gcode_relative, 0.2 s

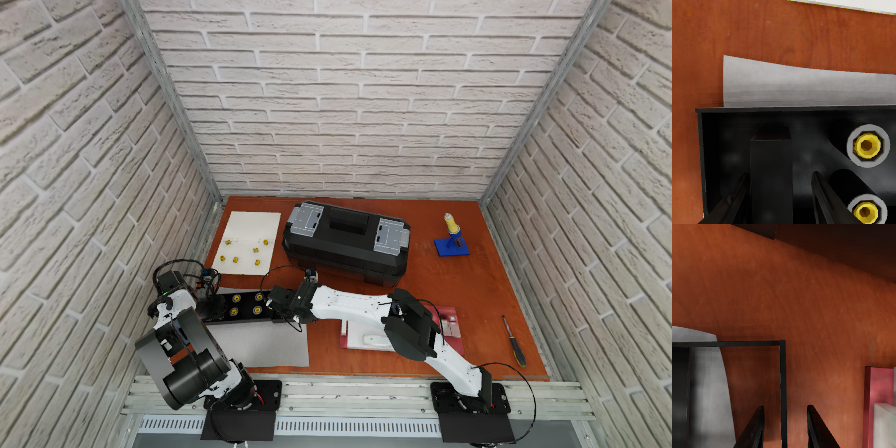R 244 121 42, 47 -9 -88, 4 -99 13, 28. L 227 429 43, 36 -9 -93, 5 -99 11, 43. Camera -118 60 895, 63 0 -78, 1 -100 1

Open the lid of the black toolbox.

T1 G91 G1 X5.6 Y-1.8 Z33.6 A-0.6 B-1.2 C1.8 S28.4
T2 G91 G1 X5.8 Y-6.5 Z32.0 A2.1 B-1.8 C-2.2 S43.8
